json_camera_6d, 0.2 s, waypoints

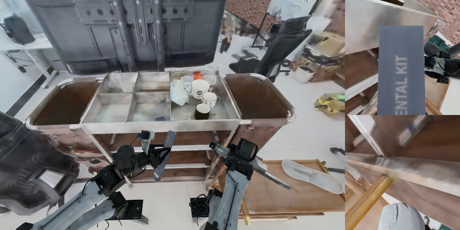R 302 191 723, 21 -1 98, 43 -90 -10, 32. L -27 148 605, 83 -29 47, 53 18 -83, 34. Camera 958, -2 -66 -75
{"right": {"position": [0.302, 0.191, 0.723], "rotation": [-0.878, -0.441, 0.187, 0.431, -0.897, -0.098], "gripper": 0.032}, "left": {"position": [-0.027, 0.148, 0.605], "rotation": [-0.157, -0.940, -0.303, 0.529, 0.179, -0.830], "gripper": 0.034}}

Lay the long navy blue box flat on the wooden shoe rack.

{"right": {"position": [0.361, 0.202, 0.738], "rotation": [-0.864, -0.452, 0.221, 0.428, -0.891, -0.152], "gripper": 0.000}, "left": {"position": [-0.023, 0.161, 0.611], "rotation": [-0.221, -0.928, -0.300, 0.488, 0.161, -0.858], "gripper": 0.000}}
